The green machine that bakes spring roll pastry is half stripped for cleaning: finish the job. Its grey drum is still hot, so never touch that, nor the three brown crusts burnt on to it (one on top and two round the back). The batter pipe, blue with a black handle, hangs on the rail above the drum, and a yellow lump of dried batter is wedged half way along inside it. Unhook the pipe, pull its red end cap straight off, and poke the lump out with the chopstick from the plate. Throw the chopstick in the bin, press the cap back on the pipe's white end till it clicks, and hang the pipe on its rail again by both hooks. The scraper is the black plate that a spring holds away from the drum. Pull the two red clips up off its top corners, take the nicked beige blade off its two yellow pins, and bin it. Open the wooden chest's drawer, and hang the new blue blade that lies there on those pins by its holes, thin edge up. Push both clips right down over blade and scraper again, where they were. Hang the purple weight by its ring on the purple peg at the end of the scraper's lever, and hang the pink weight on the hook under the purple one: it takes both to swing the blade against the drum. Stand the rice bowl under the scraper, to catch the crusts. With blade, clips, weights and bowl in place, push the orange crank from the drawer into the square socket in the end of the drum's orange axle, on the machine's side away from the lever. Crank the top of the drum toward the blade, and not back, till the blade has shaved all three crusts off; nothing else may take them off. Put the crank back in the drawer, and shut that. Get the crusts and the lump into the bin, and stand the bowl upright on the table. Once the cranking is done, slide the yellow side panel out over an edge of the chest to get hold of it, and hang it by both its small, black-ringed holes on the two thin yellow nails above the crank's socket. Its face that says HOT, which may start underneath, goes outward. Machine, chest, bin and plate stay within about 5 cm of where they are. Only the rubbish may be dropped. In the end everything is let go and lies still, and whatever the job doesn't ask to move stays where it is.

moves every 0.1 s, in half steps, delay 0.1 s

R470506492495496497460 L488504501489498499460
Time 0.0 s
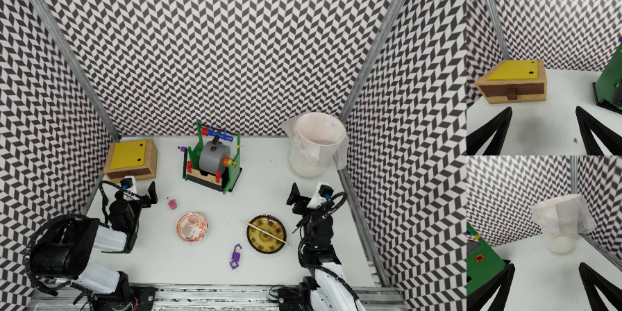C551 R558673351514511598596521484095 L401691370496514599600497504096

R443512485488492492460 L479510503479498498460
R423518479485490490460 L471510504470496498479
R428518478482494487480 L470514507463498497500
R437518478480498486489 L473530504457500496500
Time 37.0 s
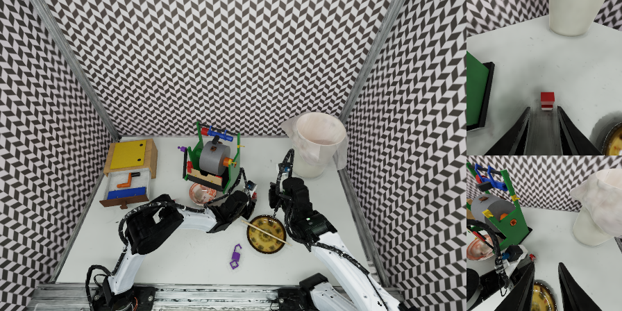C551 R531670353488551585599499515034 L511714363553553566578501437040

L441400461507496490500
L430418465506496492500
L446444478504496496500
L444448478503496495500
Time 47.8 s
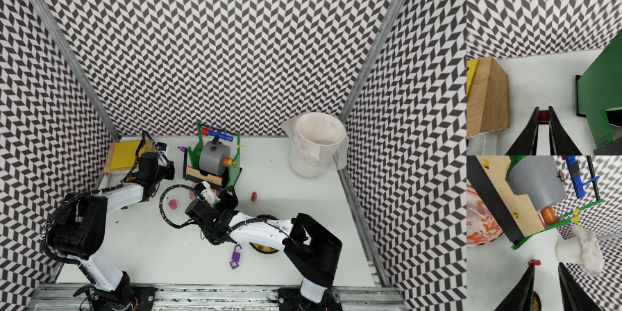C551 R489682354524535590552417519035 L425696399515551584598500482016

R460502504506500461500 L495526547508496497490
R451502509506500456500 L499508547511496496490
R453498510508502462500 L499504542511496496490
R458502508507502463500 L499518524505498498490
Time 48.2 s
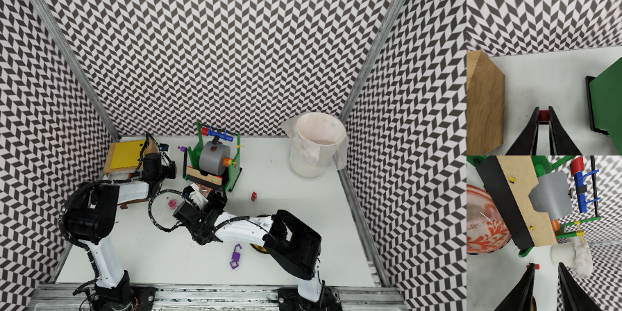C551 R481683356528530591538409518035 L424703406514550585599500484016

R470498507506502465500 L498524508
R467494512506502470500 L500524504
R469496509505502471500 L501524503
R475498505504500475500 L500524500
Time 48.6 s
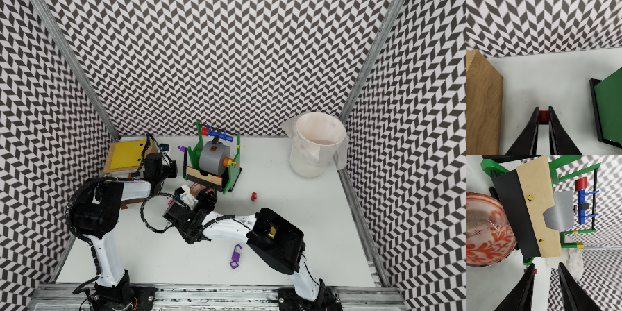C551 R474684358530525592527405516035 L424705408514549586599500484016

R479498503503500477500 L501524498
R484498501503502481500 L500522496
R488496501504502487500 L500526496
R495496497504502488500 L499530493
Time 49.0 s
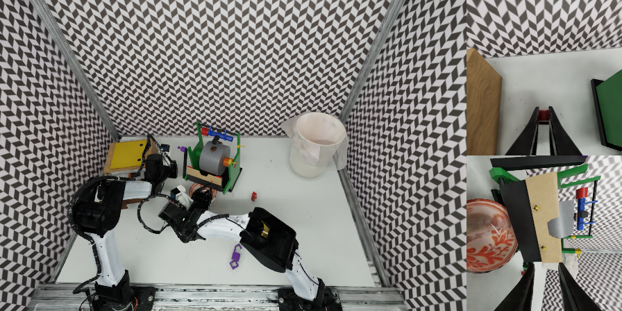C551 R471684359531522592520403516035 L424706409514548587599500484015

R500498496504502488500 L499536493
R498498495503502490500 L498538490
R498500495504502493500 L498532490
R498500495503502495500 L499526488
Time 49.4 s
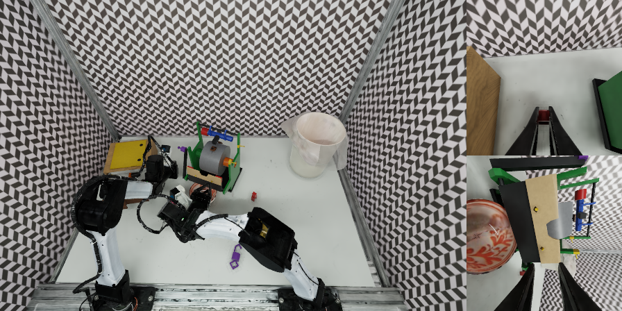C551 R471684359532521592518403516035 L424708409514547587599500484015

L499524488
L497524487
L497526487
L499524488
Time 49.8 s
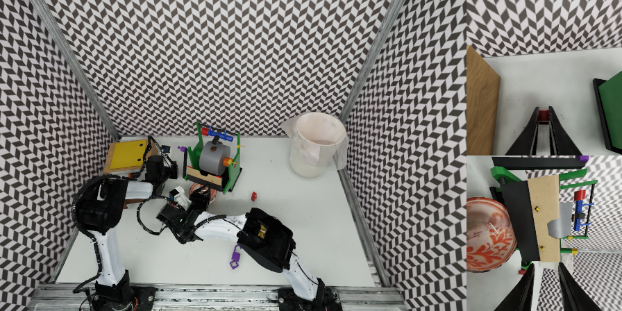C551 R471684359533519592515402515035 L424708409514547587599500484016

L499516493
L499506497
L499506497
L499506497
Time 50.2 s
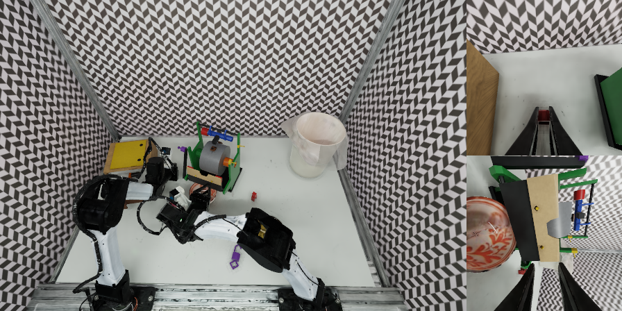C551 R471684359533519592515402515035 L424710408514548587599500484016

L501506498
L499506497
L499506497
L499506497
L501506498
L499506497
L499504497
L499504497
L499504497
L501504498
L501504498
L501504498
L501504498
L501504498
L501504498
L502504496498500499526
L502506496498500499526
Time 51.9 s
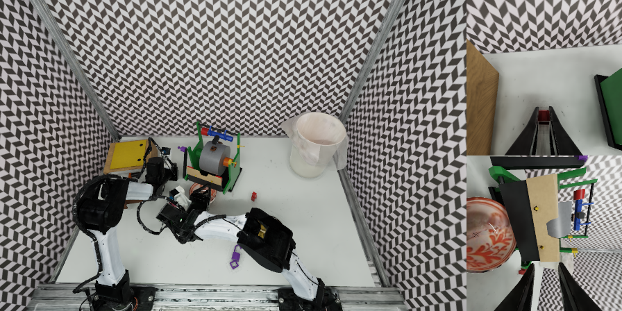C551 R471684359533519592516402514035 L424710408514548587599500485018

L501504498498500499521
L503490504
L503478508507500499500
L502478510507500499500
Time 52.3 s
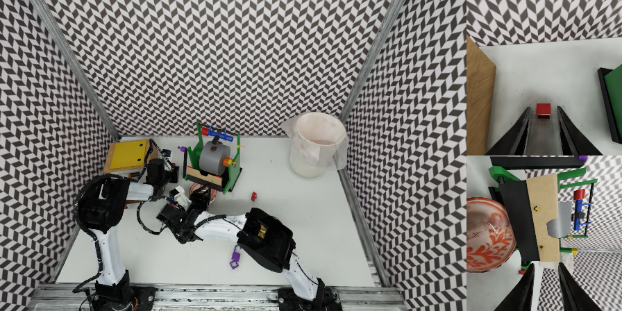C551 R471684359533519592516402514035 L423714406513552585599500485040

L502478510507500499500
L502478510507500499500
L502478510507500499500
L502478510507500499500
L500480509507500499500
L501482507
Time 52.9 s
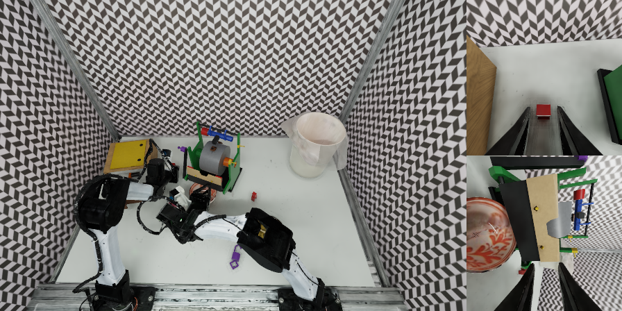C551 R471684359533519592516402514035 L423713407513551585599499485040

L502484505
L503488504
L501490503
L498490504
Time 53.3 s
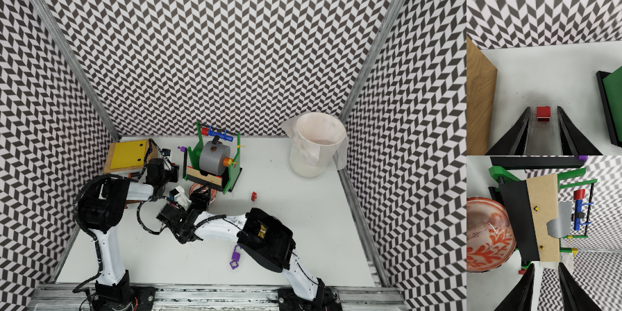C551 R471684359533519592516402514035 L424712407513550586599499485040

L499490502
L501492503
L502496501
hold
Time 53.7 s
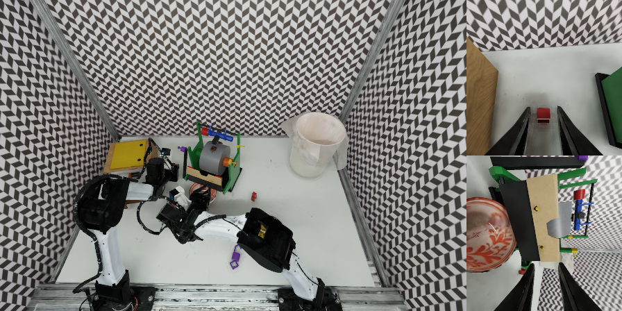C551 R471684359533519592516402514035 L424711408514549586599499485040

hold
hold
L496488480
R499500502 L494474463
L489456445496502503500
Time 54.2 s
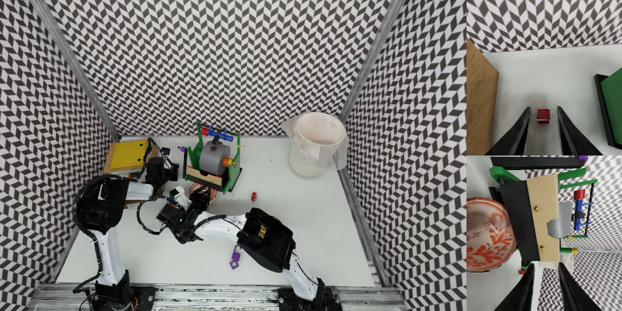C551 R471684359533519592516402514035 L424709407514548587599499485040

L486454435491504504500
L480456441484510510508
L477464448475516514508
L471470454469522518505
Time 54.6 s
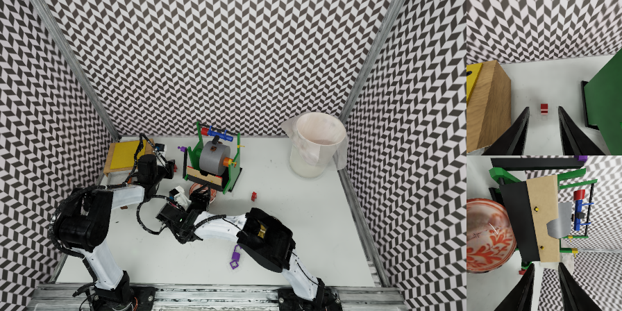C551 R470684359533519592516402514035 L422694401515544589599501483046

L479494465470518516500
L481490462469524518500
L480490454464530522500
L479494456467528521500
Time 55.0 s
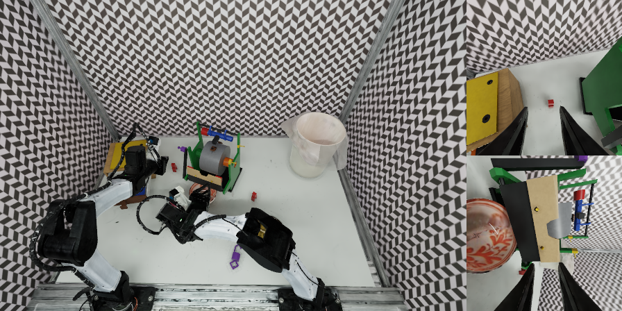C551 R470684359533519592516402514035 L417684398519554582596507473048

R474504512500498487500 L477496457470528521500
R447508525501498476500 L481512453468532520500
R431510530504498470500 L481526453465532521500
R457506519504500475500 L474528449464536522500
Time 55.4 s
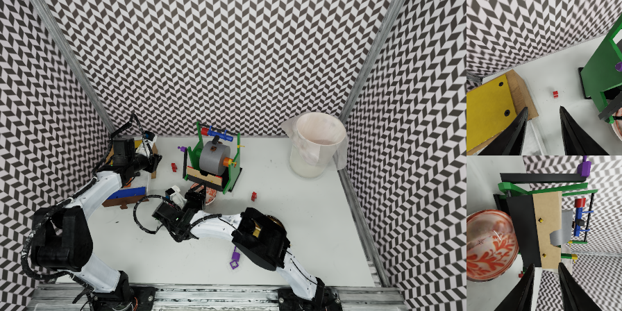C551 R465685362533518593511402515035 L413678396521561577592514464048

R486494506504502482500 L471532445461540525500
R501482498505502489500 L467542441460544527500
R504478497506504496500 L465554440457544528500
R504482496505504498500 L467576436453546528500
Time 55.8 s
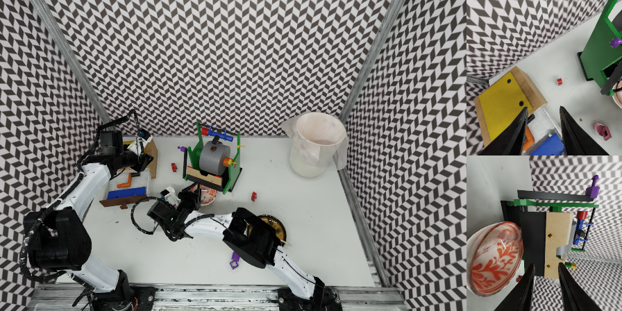C551 R460688364533516593502401516035 L405674391523571566582523447048

R504484496505504498500 L469584433448546528500
R504488496 L469582433449548526500
R504492496 L467574432452548525500
R502496496 L464570433452546525500
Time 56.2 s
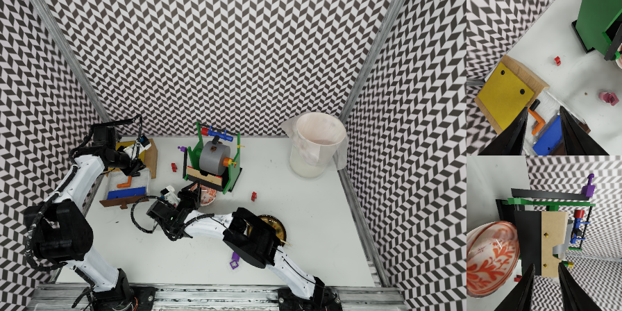C551 R461686364534514593501401514035 L400680386522583551568524431048

R500498496 L463570430452546525500
L461570431451544527500
L458570428451544527500
L455566428452544529500
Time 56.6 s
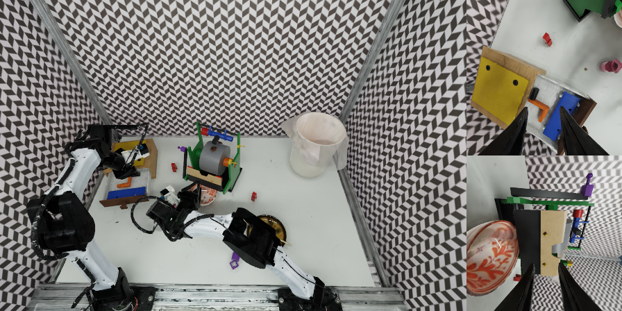C551 R461686363535513593501401514035 L394684381518592535549523416048

L454564426450544529500
L454562428450544529500
L452560427451542527500
L461554431453534521500
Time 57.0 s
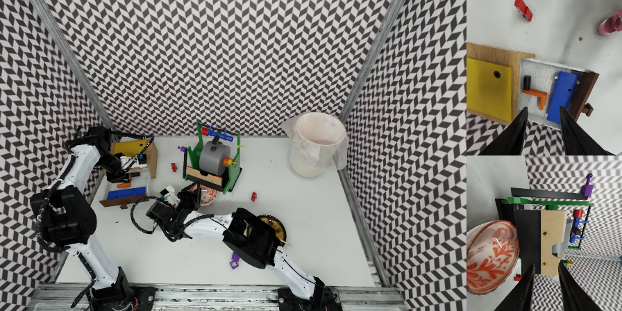C551 R461686363535513593501401513035 L387689376508598520528517406048

L469546437459528515500
L483540449467518508500
L492536458471510504500
L497546461473506500500
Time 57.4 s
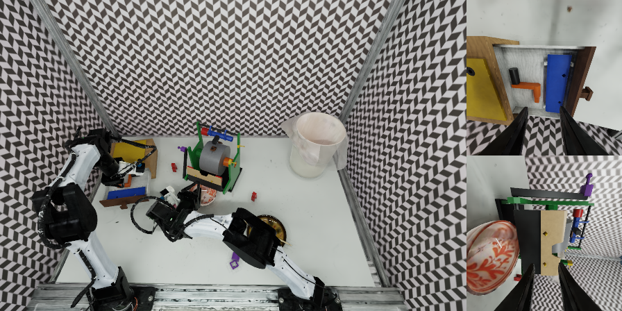C551 R461686363535513593501401513035 L382691372500599511515511402048

L501556462474504498500
L503564463475502496500
L503564463475502496500
L504560466476500495500
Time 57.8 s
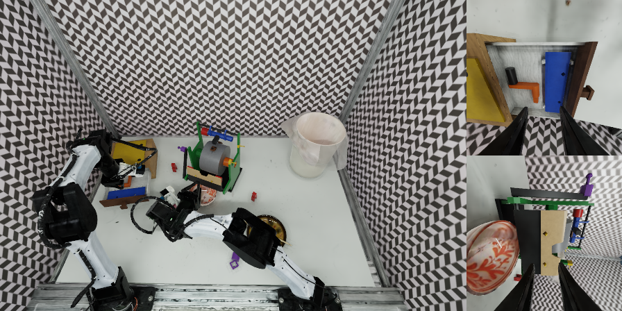C551 R461686363535513593501401513035 L382693371499600510514510401048

L503558468478500496500
L504560466478500496500
L505564464476500495500
L504562466478500496500
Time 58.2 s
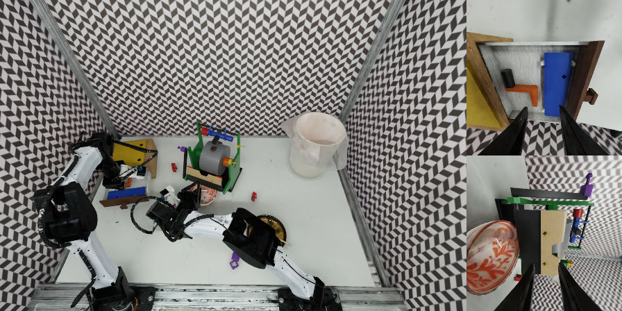C551 R461686363535513593501401513035 L382696371499600509514510401048

L505556469478500496500
L504552466478500496500
L504546466478500496500
L505546464476500495500
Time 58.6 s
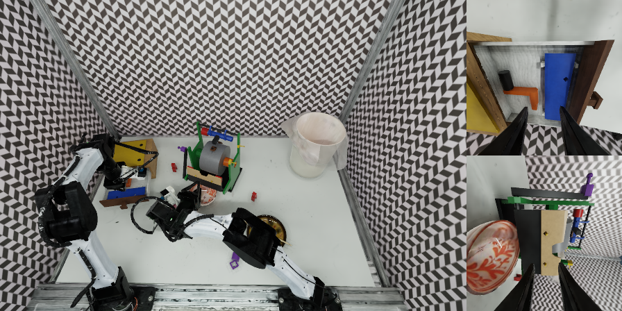C551 R461686363535513593501401513035 L382698372498599510514510401048

L505544462476500495500
L505544462476500495500
L505538462478500496500
L504524470484500496500
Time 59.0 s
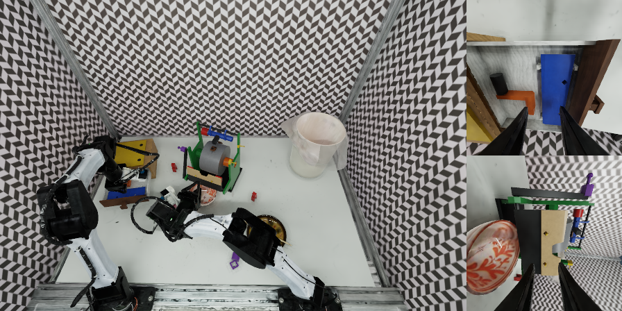C551 R461686363535513593501401513035 L382703370500600504514504401048

L503508481490500497500
L502500492
L502498496
hold
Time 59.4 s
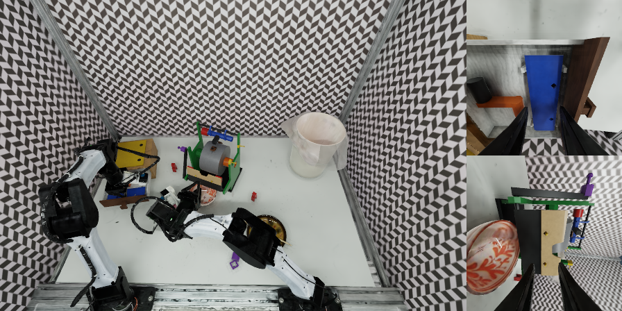C551 R461686363535513593501401513035 L382704367501600499514499401048

L500498504
L500498504
L500498504
L499496506
L499496506
L500496504
L500496504
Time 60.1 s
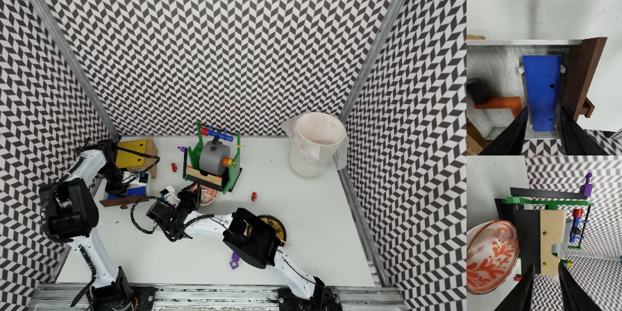C551 R461686363535513593501401513035 L382704367501600499514499401048

hold
hold
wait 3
R506502514501502503500
R511504528501504503500
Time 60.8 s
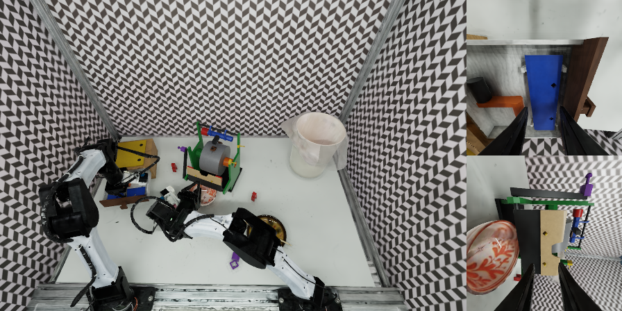C551 R461686363534513593501401513035 L382704367501600499514499401048

R512504533503506504500
R512504535503506504500
R509506531501506503500
R504510524
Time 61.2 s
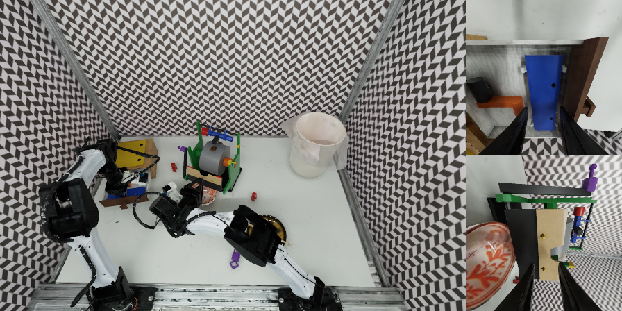C551 R464685367537513592504401512035 L382704367501600499514499401048

R499512520502502501500
R498512521502504501500
R500514522
R500516522
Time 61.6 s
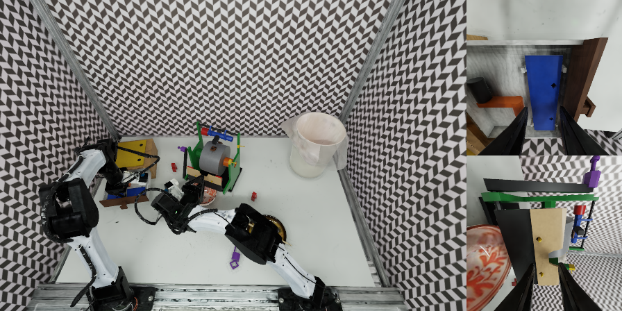C551 R464685369538513592505401512035 L382704367501600499514499401048

R496518518
R494520513
R491520509
R489522508
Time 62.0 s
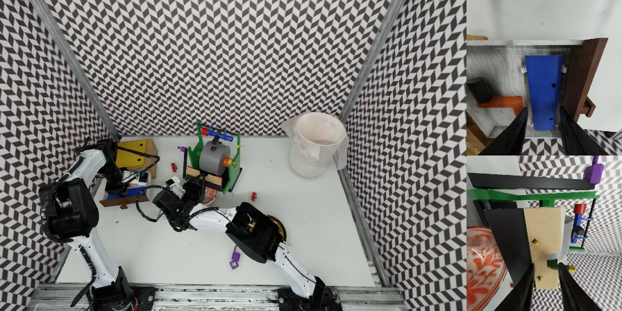C551 R465684371539513591506401511035 L382704367501600499514499401048

R490522506
R490522506
R492522507
R496518504
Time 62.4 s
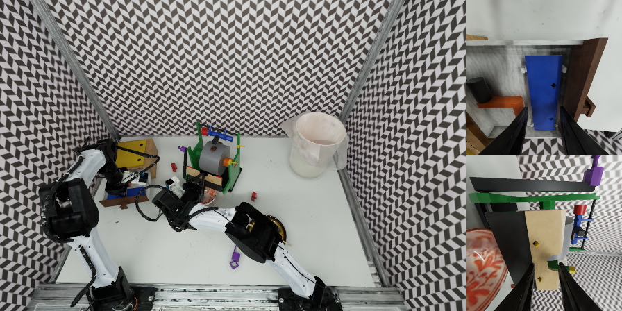C551 R465685371539512591506401511035 L382704367501600499514499401048

R498510504
hold
R499496502
hold
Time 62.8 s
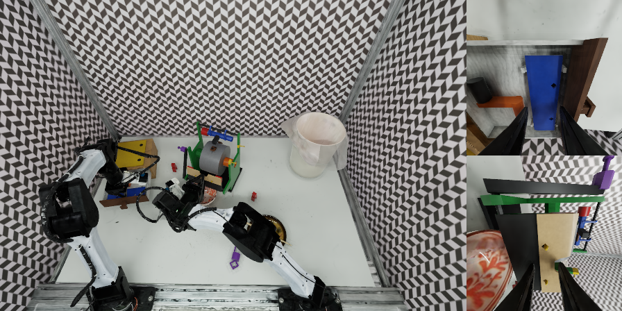C551 R464687371539513591504401512035 L382704367501600499514499401048

hold
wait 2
R501502498499502502495
R501502498499502502495
R503502499500502500492
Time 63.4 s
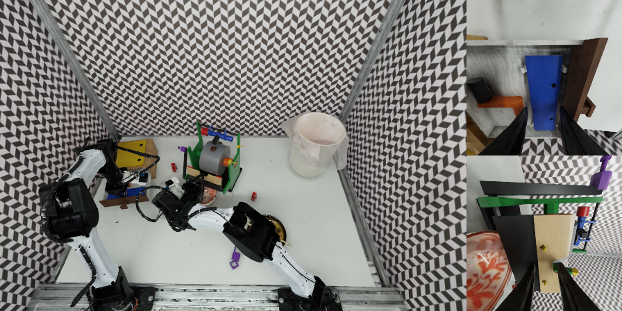C551 R464687372539513591505401511032 L382703367501600499514499401048

R504506497498500499492
R504506497499500497492
R504506497499500497492
R504506497499500497492
